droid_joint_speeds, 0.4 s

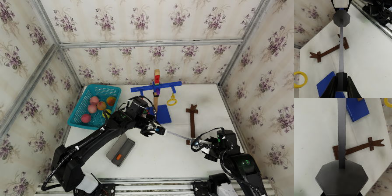R joints 8 35 42 -60 -9 -61, 177 -252 172, 59 24 -77, 79 -36 49, 20. L joints -41 88 76 -36 37 71, 235 -38 234, 0 -80 -60, -80 36 -48, 18. Camera -113 27 923, 63 0 -78, -2 -100 -1

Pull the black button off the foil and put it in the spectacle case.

[0.04, 0.00, 0.00, 0.01, 0.02, 0.03, 0.91, 0.12, -0.03, 0.04, -0.20, 0.12, 0.17, 0.95]
